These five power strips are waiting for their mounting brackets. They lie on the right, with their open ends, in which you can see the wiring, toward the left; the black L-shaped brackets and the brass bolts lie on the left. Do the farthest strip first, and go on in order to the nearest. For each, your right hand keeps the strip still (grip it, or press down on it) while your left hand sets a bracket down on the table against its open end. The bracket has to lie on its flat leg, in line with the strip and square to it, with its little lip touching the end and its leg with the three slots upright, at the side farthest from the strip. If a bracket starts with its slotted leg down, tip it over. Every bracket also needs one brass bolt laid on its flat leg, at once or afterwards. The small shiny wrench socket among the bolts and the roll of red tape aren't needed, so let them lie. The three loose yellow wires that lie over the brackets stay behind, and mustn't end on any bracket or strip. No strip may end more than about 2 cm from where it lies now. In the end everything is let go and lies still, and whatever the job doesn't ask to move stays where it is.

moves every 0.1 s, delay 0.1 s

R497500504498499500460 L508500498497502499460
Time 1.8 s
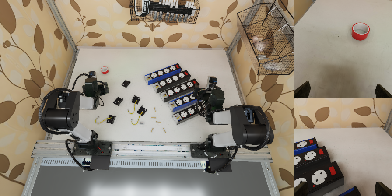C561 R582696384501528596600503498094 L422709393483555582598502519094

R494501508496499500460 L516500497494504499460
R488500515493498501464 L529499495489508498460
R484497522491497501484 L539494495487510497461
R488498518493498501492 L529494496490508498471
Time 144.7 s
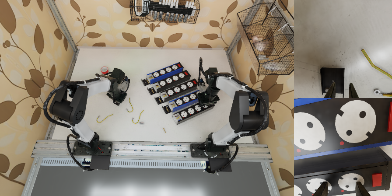C561 R581712357500600498598501522040 L460718371510598518585501447020

R500506501 L497511493497500502500
R500506501 L498509494497500501500
R500506501 L498506496
R500506501 L499502498
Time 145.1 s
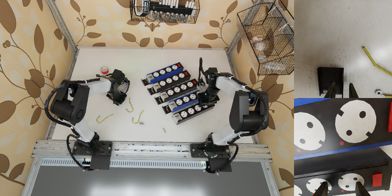C561 R581712357500600498598501522040 L459720369509598515585500447020

R500506501
R500506501
R500506501
R500506501
R500506501 L500500500500500500479
R500506501 L500500500500500500479
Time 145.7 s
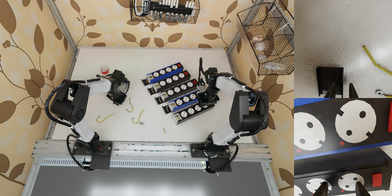C561 R581712357500600498598501522040 L459721369509598515585500447013

R500506501 L500500500500500500494
R500506501
R500506501
R500506501
R500506501 L500493500
R500506501 L500486500
R500506501 L504476498500503500499
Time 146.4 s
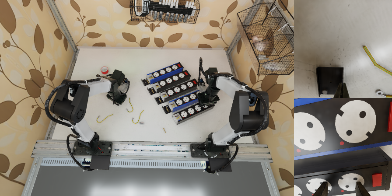C561 R581712357500600498598501522040 L459721369509599515584500447001

R500506501 L507466497500506500499
R500506501 L516466496502513499499
R500506501 L523472492502518499499
R500506501 L528483485500523500499
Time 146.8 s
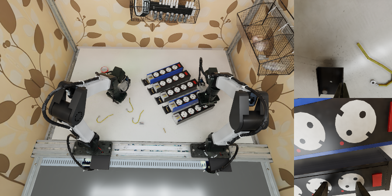C561 R581712357500600498598501522040 L461714369509599514581501442001

R500506501 L530488483500526500499
R500506501 L530489485501527499499
R500506501 L531490487501527498499
R500506501 L532490488501527498499
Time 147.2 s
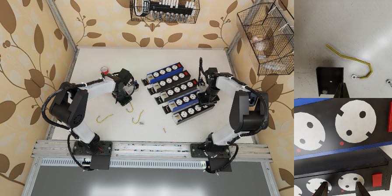C561 R581712357500600498598501522040 L469713363512599510564500423001

R500506501 L533490488501528498499
R500506501 L533493487501528499499
R500506501 L532495485500528500499
R500506501 L531496485499528500499
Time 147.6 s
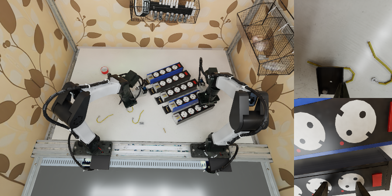C561 R581712357500600498598501522040 L478712359515598508540501408001

R500506501 L532495485499528500499
R500506501 L532495485500528499499
R500506501 L531495484500528499499
R500506501 L531496483499528499499
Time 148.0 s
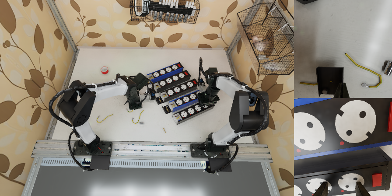C561 R581712357500600498598501522040 L487712354516599504513502401001

R500506501 L531496484499528500499
R500506501 L531496483499528500499
R500506501 L531495482499528500499
R500506501 L530495482499528500499
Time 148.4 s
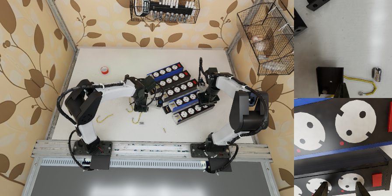C561 R581712357500600498598501522040 L497712350516599499486502401001

R500506501 L530496482498528500499
R500506501 L529496482498528500499
R500506501 L529496481498528500499
R500506501 L528496480498529500499
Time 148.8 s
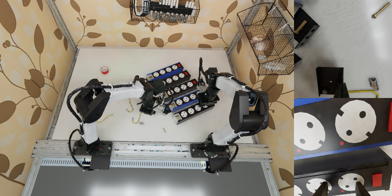C561 R581712357500600498598501522040 L506712346515599495459502409001

R500506501 L528496479498529500499
R500506501 L527497479498529500499
R500506501 L527497479498528501499
R500506501 L527496479497528501499
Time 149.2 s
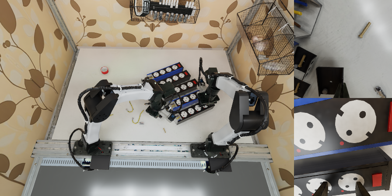C561 R581712357500600498598501522040 L516712341514599492435503424001

R500506501 L526496478497529501499
R500506501 L524498478497528501499
R500506501 L521500478497527502499
R500506501 L512500482497519502499
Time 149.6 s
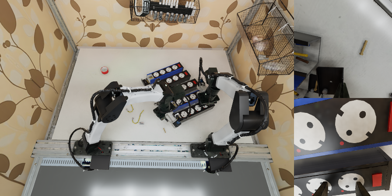C561 R581712357500600498598501522040 L525712337512599489417504444001

R500506501 L507505487497513502499
R500506501 L502508491497508502499
R500506501 L504511493497506502499
R500506501 L506510493497505501499
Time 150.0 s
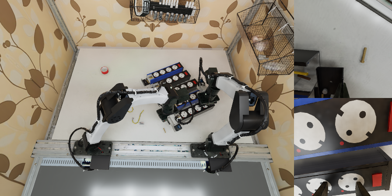C561 R581712357500600498598501522040 L528714335509599487411502455001

R500506501 L507506494498504500499
R500506501 L508503494498503499499
R500506501 L509502495498502498499
R500506501 L509504496
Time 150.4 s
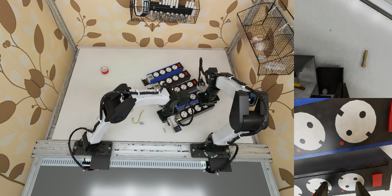C561 R581712357500600498598501522040 L528717334507599487410501457001

R500506501 L509506496
R500506501 L508505495
R500506501 L507502495
R500506501 L506499495
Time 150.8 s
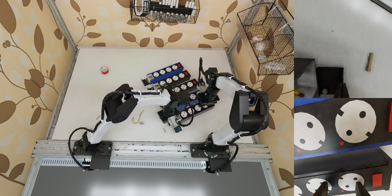C561 R581712357500600498598501522040 L529720335507599487410501457001

R500506501 L506497494
R500506501 L505497494
R500506501 L504498494
R500506501 L501499495
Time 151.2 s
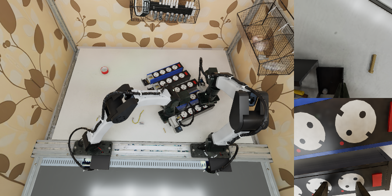C561 R581712357500600498598501522040 L530720335508599486409502458001

R500506501 L501500497
R500506501 L500500498
R500506501
R500506501
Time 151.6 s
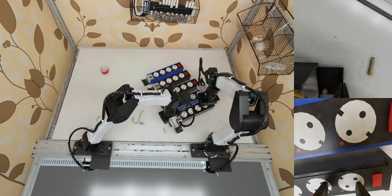C561 R581712357500600498598501522040 L531720334508598485409501458001

R500506501
R500506501
R500506501
R500506501 L498500500
R500506501 L497500499
R500506501 L497500499
R500506501 L497500499
R500506501 L497500499
R500506501 L497500500
R500506501 L498500500
R500506501
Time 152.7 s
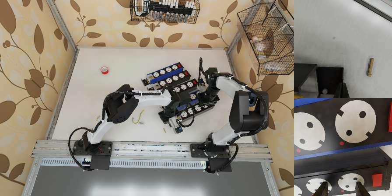C561 R581712357500600498598501522040 L530720333508598484409500458001

R500506501 L500498500
R500506501 L500498501
R500506501 L500497501
R500506501 L501497501
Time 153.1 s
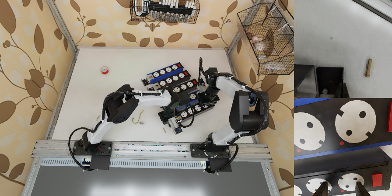C561 R581712357500600498598501522040 L530720333507598484409500458001

R500506501 L501497501
R500506501 L501497501
R500506501 L501496501
R500506501 L501496501
R500506501 L504498503502500498520
R500506501 L507499504502500497520
R500506501 L513500507504500494514
R500506501 L517500509505500493500
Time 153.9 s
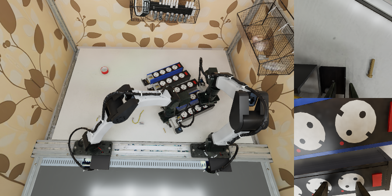C561 R581712357500600498598501522040 L531720333509598485409502458020

R500506501 L518500510505500492500
R500506501 L517499510505500492500
R500506501 L515499509504499493500
R500506501 L515499509504499493500
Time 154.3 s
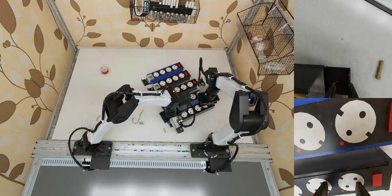C561 R581712357500600498598501522040 L533720334512598486409506459020

R500506501 L504499504501500499500
R500506501 L493499499499500504500
R500506501 L494490499499500503500
R500506501 L495481499
R500506501 L498469501
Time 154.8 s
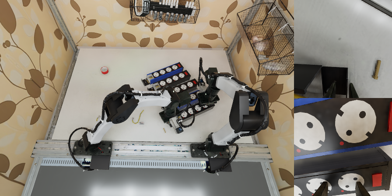C561 R581712357500600498598501522040 L532720334511598486409504459020

R500506501 L500459502
R500506501 L494472494502501502500
R500506501 L486489486503502504500
R500506501 L484502485502502506500
